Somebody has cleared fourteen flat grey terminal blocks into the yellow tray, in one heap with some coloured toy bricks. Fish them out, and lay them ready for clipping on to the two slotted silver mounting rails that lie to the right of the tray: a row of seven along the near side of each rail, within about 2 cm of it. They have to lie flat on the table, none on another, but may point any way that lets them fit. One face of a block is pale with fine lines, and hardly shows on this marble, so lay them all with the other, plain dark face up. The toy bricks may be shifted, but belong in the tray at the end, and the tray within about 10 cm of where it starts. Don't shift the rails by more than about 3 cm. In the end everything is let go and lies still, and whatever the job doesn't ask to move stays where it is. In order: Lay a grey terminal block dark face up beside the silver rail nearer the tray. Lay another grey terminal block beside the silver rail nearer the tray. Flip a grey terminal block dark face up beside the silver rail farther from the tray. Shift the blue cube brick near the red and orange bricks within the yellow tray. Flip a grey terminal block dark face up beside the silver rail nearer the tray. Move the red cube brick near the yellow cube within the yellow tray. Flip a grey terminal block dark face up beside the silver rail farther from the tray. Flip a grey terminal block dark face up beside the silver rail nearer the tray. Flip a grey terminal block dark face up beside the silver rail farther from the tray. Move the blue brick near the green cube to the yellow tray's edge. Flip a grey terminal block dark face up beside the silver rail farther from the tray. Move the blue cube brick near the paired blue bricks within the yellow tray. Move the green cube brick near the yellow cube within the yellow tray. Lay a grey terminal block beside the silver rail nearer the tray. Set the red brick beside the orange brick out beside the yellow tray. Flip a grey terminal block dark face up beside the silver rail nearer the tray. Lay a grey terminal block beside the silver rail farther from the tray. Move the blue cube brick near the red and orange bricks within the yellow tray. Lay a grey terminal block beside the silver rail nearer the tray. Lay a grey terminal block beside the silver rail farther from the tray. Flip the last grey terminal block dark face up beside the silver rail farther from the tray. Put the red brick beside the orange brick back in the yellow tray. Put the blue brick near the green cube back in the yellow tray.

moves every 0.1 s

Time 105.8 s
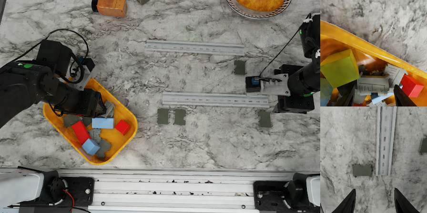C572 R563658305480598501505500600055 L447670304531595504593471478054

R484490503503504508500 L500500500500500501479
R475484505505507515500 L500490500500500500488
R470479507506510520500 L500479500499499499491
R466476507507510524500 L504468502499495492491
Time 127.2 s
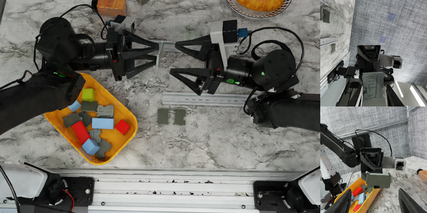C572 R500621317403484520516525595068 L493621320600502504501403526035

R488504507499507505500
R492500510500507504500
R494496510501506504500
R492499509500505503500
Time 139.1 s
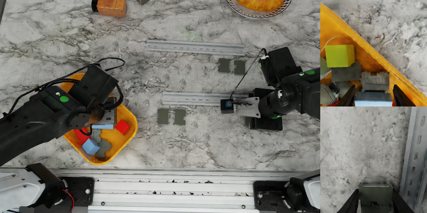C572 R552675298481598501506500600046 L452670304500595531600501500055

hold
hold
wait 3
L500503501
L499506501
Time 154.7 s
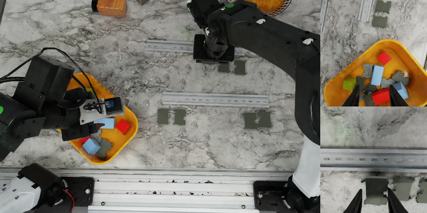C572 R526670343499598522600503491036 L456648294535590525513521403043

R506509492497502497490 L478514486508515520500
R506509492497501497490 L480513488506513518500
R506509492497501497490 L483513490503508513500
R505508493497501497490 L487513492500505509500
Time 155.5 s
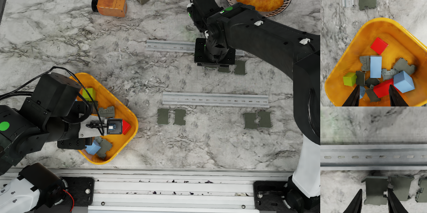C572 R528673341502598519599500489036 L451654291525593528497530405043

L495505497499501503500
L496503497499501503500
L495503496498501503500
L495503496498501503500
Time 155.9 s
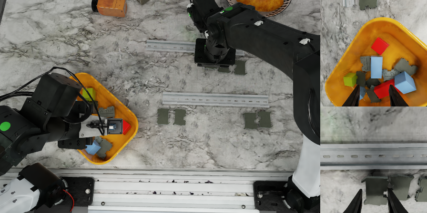C572 R528673341503598519599500489036 L452654291525592529497531405043

L495503495498501503500
L495503495498500502500
L496503495
L496503496
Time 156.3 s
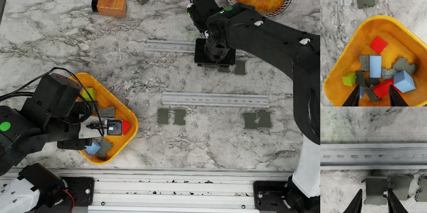C572 R528673341503598519599500489036 L451654291524593528496530405043

L498502497
L498501498
hold
hold
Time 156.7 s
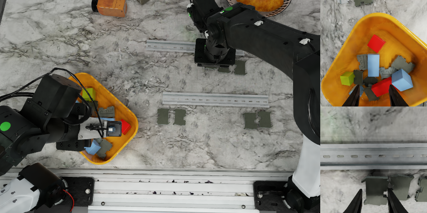C572 R528673341503598519599500489036 L450655290523593527495529404043

hold
hold
R498501501 L502513505501500500500
R497503501 L504524509502500500500
R497504501 L504522510
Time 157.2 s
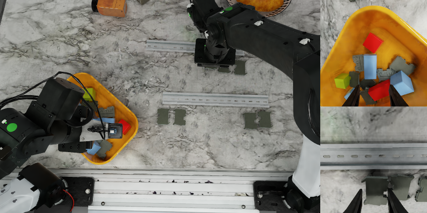C572 R528673341503598519599500489036 L450660289522594525495527404043

R497506501 L507518514504500499500
R497507501 L509513518506500498500
R497508502 L509514517506500498500
R497507501 L508513515505500498500
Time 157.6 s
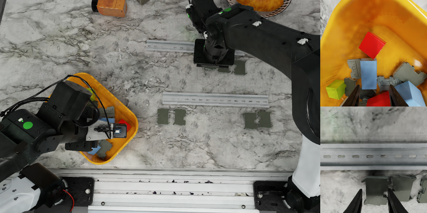C572 R527673341502598519599500489036 L450667291521594526495528404043

R498506501 L508509514505500497500
R498505501 L508506513504500497500
R499505501 L507505512504500497500
R499505501 L507502510504500498500
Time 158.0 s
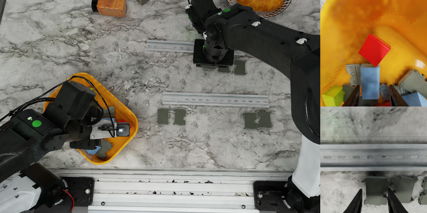C572 R527674341502598519599500489036 L452670293521594527495529404043

R499505500 L506503509503500498500
R500503500 L506504508503500498500
L505506508
L505504507
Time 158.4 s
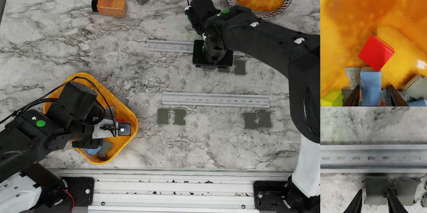C572 R527675341502598519599500489036 L452672294522593528495530405043

L504501507
L503500505
L503499505
L503499504
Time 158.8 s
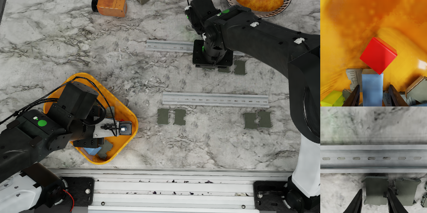C572 R527675341502598519599500489036 L453672295522593529495530405043

L503499504
L502499504
L501499503
hold
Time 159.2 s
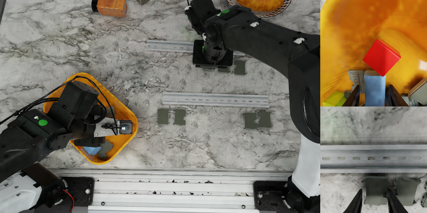C572 R527675341502598519599500489036 L453672296523593530496531405043

hold
hold
hold
R500500499500500500514 L501500500499500500477
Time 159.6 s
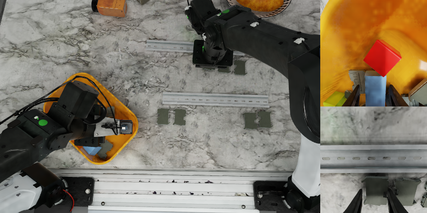C572 R527675341502598519599500489036 L453672296523593530496531405038

R500500500500500500507 L501500500499500500477
R500500500500500500505 L501499500500500500486
L501499500500500500492
L500499500500500500492
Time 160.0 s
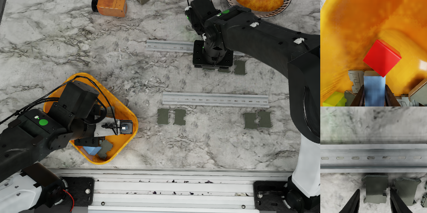C572 R527675341502598519599500489043 L453672296523593529495531405028

L500499500500500500492
hold
R500493500 L499490498
R500486499 L497481497
R499472498 L497464496498500500490
R498458498 L497451496496500500490
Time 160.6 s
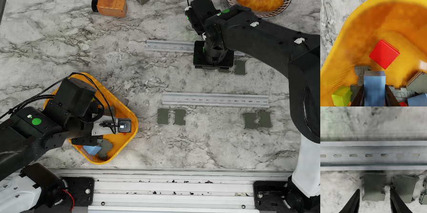C572 R527674340504598517599498489043 L453665296523592530496532405028

R501455500 L499450497493500501490
R506458500503500502500 L499455496491500501490
R510465498 L499464494489501502490
R521471499 L506475503488501502490
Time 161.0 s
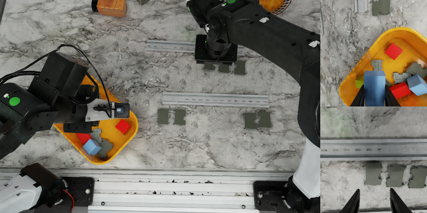C572 R528666339503598518599499489043 L455649299524593527496529404028

R532474502 L514483512488501502490
R539475503 L519488519490501501490
R528481500 L522496523491500500490
R512486498501497502500 L524499525493500499490
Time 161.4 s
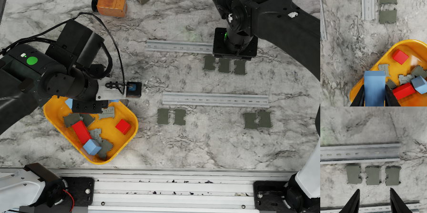C572 R539662341505598519599498486043 L462646307521596518495520402028

R501490496500496502500 L525503527493500499490
R498491496500496502500 L524512526493500499490
R498490497501497502500 L523519525493500498490
R498490497501498502500 L522524523494499498490
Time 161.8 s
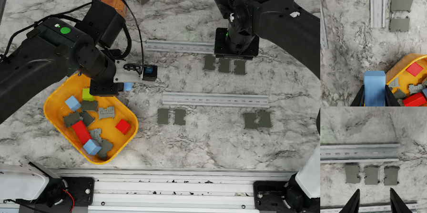C572 R539661341504598518599498488043 L468652316519598510494511401028

R498491498501498502500 L521529521494499497490
R498493498 L520531519495499497490
R499497499 L518533518495499497490
L517531515496500497490
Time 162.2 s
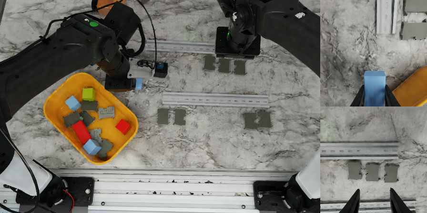C572 R539659340502598519599500489043 L473663321518598503494504400028

L516529513497500496490
L514524510498500496490
L513521508499499496490
L510516505499499497490
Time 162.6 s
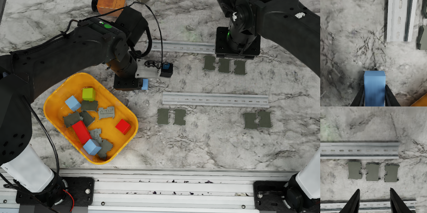C572 R539659340502598519599500490043 L476671324520598501494503400028

L508513503
L505509500
L503506498
L502505496497500499514
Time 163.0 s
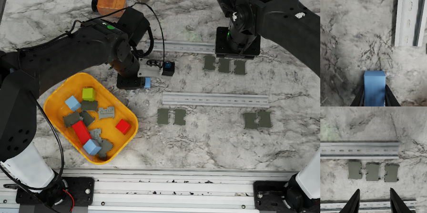C572 R539659340502598519599500490043 L477673326521598503495504400029

L501504495497500499511
L501504495497500500508
L501504495497500500500
L500504496497500500500
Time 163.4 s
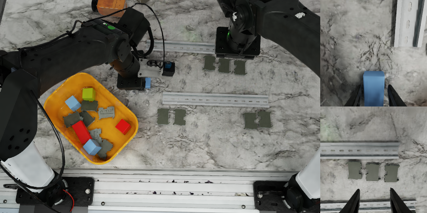C572 R539659340502598519599500490043 L478674325521598502495503400039

L500502496
L499497497
L498492499
L496485499
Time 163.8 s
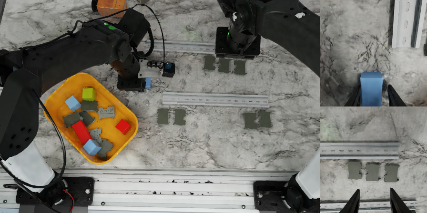C572 R539659340502598519599500490043 L478674324521598500495501400039

L496479500
L495471499
L493466498
L487457494502498498507
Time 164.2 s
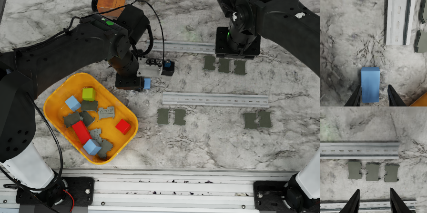C572 R539659340502598519599500490043 L477669323521598498495499400040

L482451491502497496507
L482457491502496496500
L479461486501496496500
L476465481500496496500
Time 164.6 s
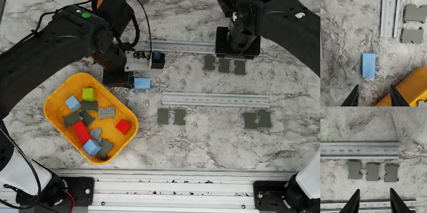C572 R539659340502598519599500490043 L472657321525597502500502400045

L472468477500495496500
L466477471499495496500
L464486467499496496500
L464494466499496496500
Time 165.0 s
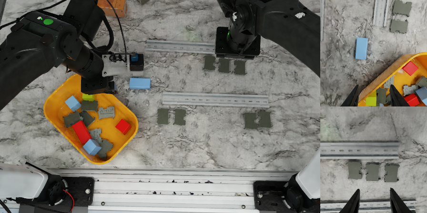C572 R539659340502598519599500490043 L462651314529596503507501400045

L468500470499497496500
L473502475500498496500
L479504480501499497500
L483504483501500497500
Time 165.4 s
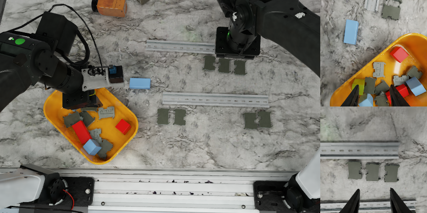C572 R539659340502598519599500490043 L453652307532595503513499401045

L486502486502501497500
L488501490502501497500
L492500492
L496502495
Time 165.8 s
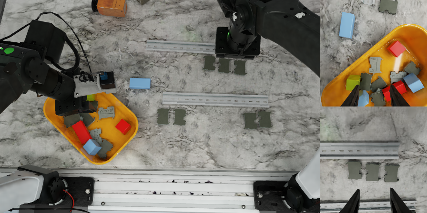C572 R539659340502598519599500490043 L450653304534594504514499401045

L498504496
L498506497
L498507499
L498506500
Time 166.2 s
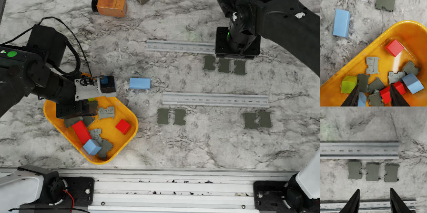C572 R539659340502598519599500490043 L450656303534594502513498401045

L499503501503500500500
hold
L499499501
hold
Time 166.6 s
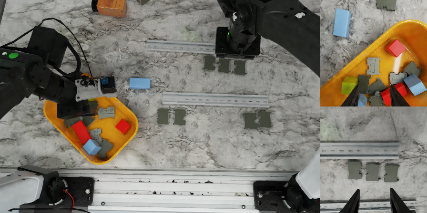C572 R539659340502598519599500490043 L450657303534594503513498401045

hold
L498499500
hold
hold
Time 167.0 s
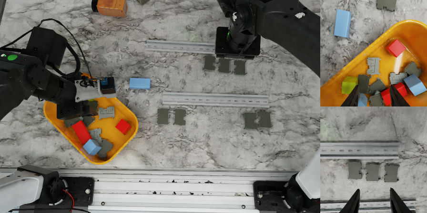C572 R539659340502598519599500490043 L450656303535594504513500401045

hold
hold
L500514501
L502526501501501499500
L502526501
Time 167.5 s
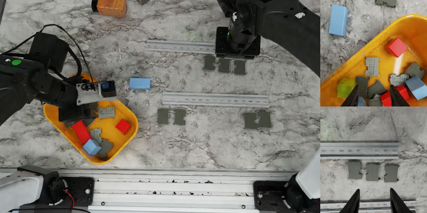C572 R539659340502598519599500490043 L449661302535594504513499401045

L504524505
L506521509
L507521507
L507519505
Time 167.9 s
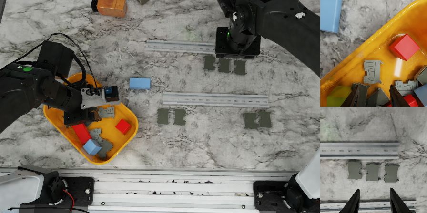C572 R539659340502598519599500490043 L449668302535594504513500401045

L507515506
L508513505
L508512503
L506509502
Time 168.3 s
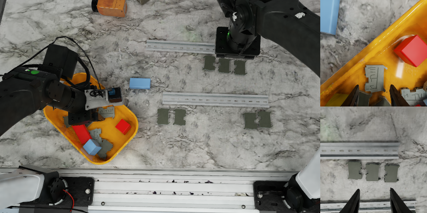C572 R539659340502598519599500490043 L451671304535593506512501401045

L506508501
L506509501
L507511500
L506510500
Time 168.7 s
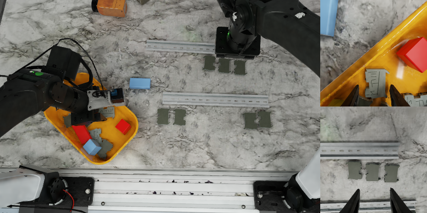C572 R539659340502598519599500490043 L451674304536593506512502401045

L504506500
L503504500
L503503499
L503503499
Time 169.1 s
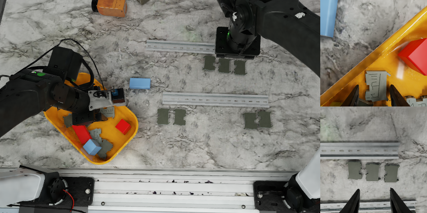C572 R539659340502598519599500490043 L452674304536593506512502401045

L503503499
L502503499
hold
hold
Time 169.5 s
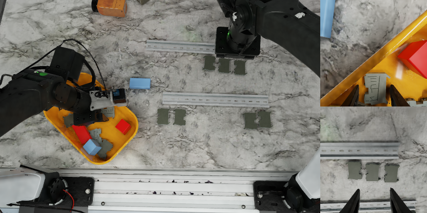C572 R539659340502598519599500490043 L452675304535593505513501401045

hold
hold
R495495497503498503526 L500500500500500500477
R491490494506495505526 L500500500500500500477
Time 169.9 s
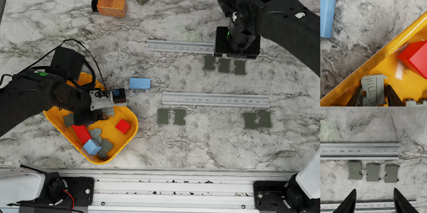C572 R539659340502598520599500490061 L452675304536593505513501401036

R487485491510490509515 L498489499500500499486
R484481486514486512500 L496479499500500499488
R481477488517483515500 L497469500497494494488
R478476491519482516500 L498462502496488490488
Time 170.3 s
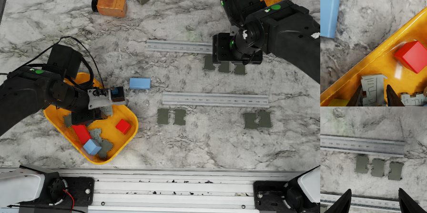C572 R537655336491595531600509501068 L452671304537593505515499401035

R476477494519481517500 L499461501493483485490
R475478494520481517500 L501463497490481483490
R475478493520480517500 L503462496489481481490
R475476493520480517500 L505461496489481480490
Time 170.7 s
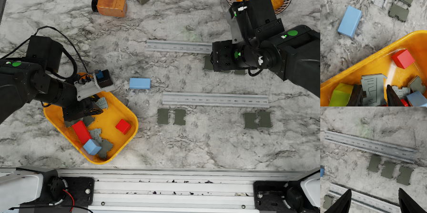C572 R533651333474586544596520518068 L451662305548587506533488406035

R474474494521479517500 L506459497489481480490
R474473494521480517500 L506458497489482479490
R475474493522480518500 L508458498489483478490
R476473492522480518500 L510458499488483477490
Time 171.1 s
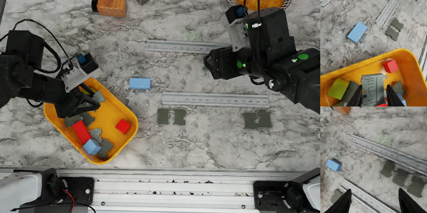C572 R527647331455573551588527538068 L452652305561579507546471416035

R476471492522479518500 L514459500488484477490
R477469492523479518500 L516459502488484476490
R478468492523480518500 L520460505488485476490
R479468490523480518500 L522461507488486475490
